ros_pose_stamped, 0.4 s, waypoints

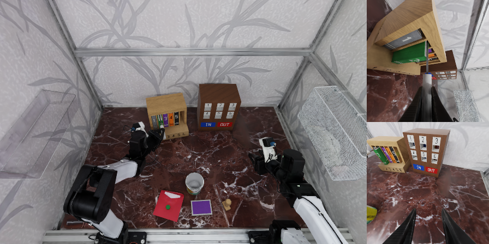R 298 -256 172, 83 31 -46, 35 -94 0, 49. L 433 158 157, 85 -45 -26, 7 -40 92, 15. Camera -119 59 889, 64 0 -77, -1 -100 0
right_pose: {position: {x: 0.2977, y: -0.2556, z: 0.1723}, orientation: {x: -0.841, y: -0.149, z: -0.512, w: 0.093}}
right_gripper: {position: 0.0493}
left_pose: {position: {x: 0.4334, y: 0.1584, z: 0.1570}, orientation: {x: 0.737, y: 0.295, z: 0.394, w: 0.464}}
left_gripper: {position: 0.0155}

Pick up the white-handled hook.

right_pose: {position: {x: 0.2976, y: -0.2556, z: 0.1722}, orientation: {x: -0.841, y: -0.148, z: -0.512, w: 0.093}}
right_gripper: {position: 0.0503}
left_pose: {position: {x: 0.4474, y: 0.1547, z: 0.1659}, orientation: {x: 0.801, y: 0.256, z: 0.409, w: 0.354}}
left_gripper: {position: 0.0000}
